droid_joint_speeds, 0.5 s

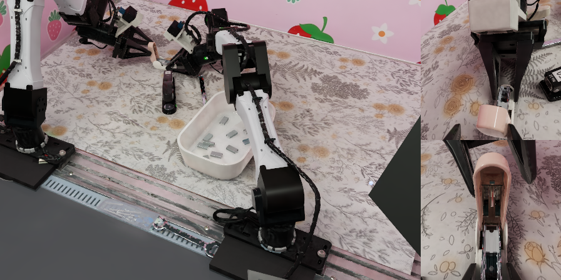R joints 37 170 149 -31 -52 -45, 436 181 12, -16 86 -48, 98 19 0, 26. L joints 13 121 64 -7 65 74, 427 255 56, 40 -84 -37, -91 -35 -20, 42. Camera -535 -444 795, 65 34 -69, 45 -89 -2

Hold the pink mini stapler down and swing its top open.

[0.00, 0.00, 0.00, 0.00, 0.00, -0.01, 1.00, 0.07, 0.08, 0.03, -0.10, 0.03, 0.17, 0.56]
